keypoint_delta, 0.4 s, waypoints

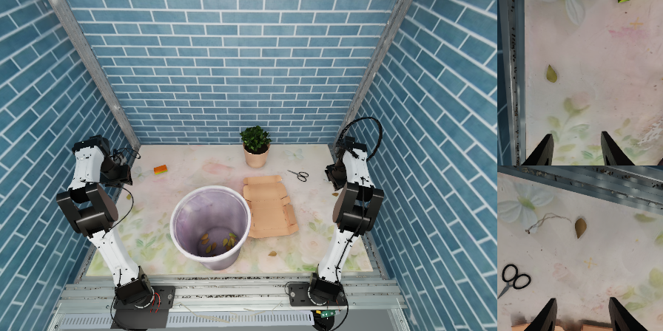R 388 762 532, 9 99 9, 27 6 -96, 49. L -515 751 515, 3 99 10, 97 -5 23, 43. Camera 883, 1 77 64, 100 -2 0

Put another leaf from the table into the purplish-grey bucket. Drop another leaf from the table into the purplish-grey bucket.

R535543527519503490503495477 L467552525496505487491499471
